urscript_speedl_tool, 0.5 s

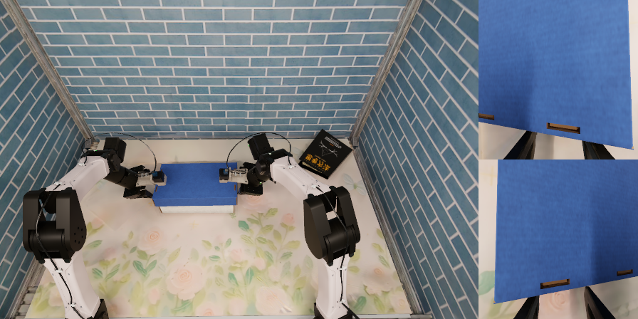R 8 795 540, -46 86 22, -1 -25 97, 43. L -297 813 538, 48 86 19, 1 21 -98, 46. Camera 895, 0 77 64, 100 0 0

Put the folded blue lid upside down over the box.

speedl(in_tool([-0.028, -0.025, 0.042, -0.18, -0.01, -0.12]), a=5) # right
rq_move(138) # right
speedl(in_tool([-0.025, 0.024, 0.044, 0.19, 0.00, 0.12]), a=5) # left
rq_move(127) # left
